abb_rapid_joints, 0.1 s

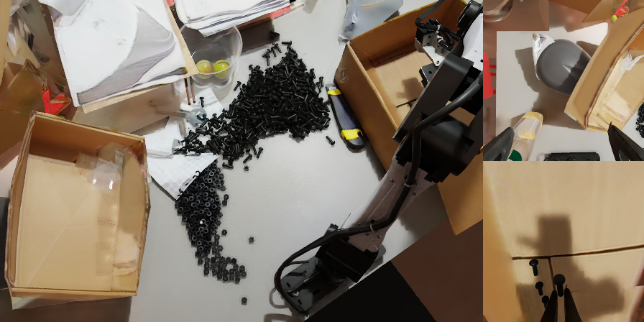R joints -67 117 91 -62 -1 -53, 159 -590 65, 5 -3 -100, -23 -97 1, 5. L joints 13 77 97 -86 7 12, 269 274 304, 43 -2 -90, -1 -100 2, 92. Camera -14 -18 932, 29 -19 -94, -55 -84 0
T_ROB_R: MoveAbsJ [-67.0,116.7,90.7,-62.0,-1.2,-53.2], vmax, fine, tool0;
T_ROB_R: g_MoveTo 5.2;
T_ROB_L: MoveAbsJ [13.0,77.4,97.4,-85.7,7.2,12.4], vmax, fine, tool0;
T_ROB_L: g_MoveTo 91.7;

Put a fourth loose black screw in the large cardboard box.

T_ROB_R: MoveAbsJ [-67.7,117.5,89.0,-60.4,-2.7,-53.8], vmax, fine, tool0;
T_ROB_R: g_MoveTo 0.0;
T_ROB_L: g_MoveTo 91.8;
